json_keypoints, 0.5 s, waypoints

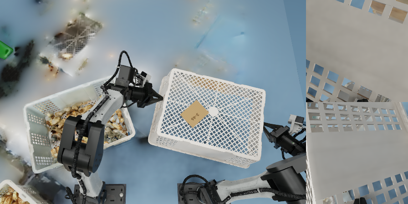R 264 -466 280, 77 41 -49, -30 -45 -84, 0. L 378 -38 298, 3 -88 -48, 18 -47 86, 0. Camera 67 4 1059, 36 -1 -93, -1 -100 1
{"right": {"points": [171.6, -515.7, 339.0, 266.6, -461.7, 288.3, 260.6, -470.8, 271.5]}, "left": {"points": [373.6, 66.5, 356.1, 379.4, -43.2, 306.8, 375.7, -33.8, 289.6]}}

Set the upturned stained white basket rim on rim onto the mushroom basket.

{"right": {"points": [177.3, -489.3, 346.9, 270.3, -427.2, 302.5, 264.2, -433.9, 284.7]}, "left": {"points": [360.8, 61.4, 379.9, 362.5, -50.9, 336.5, 359.3, -42.3, 318.7]}}
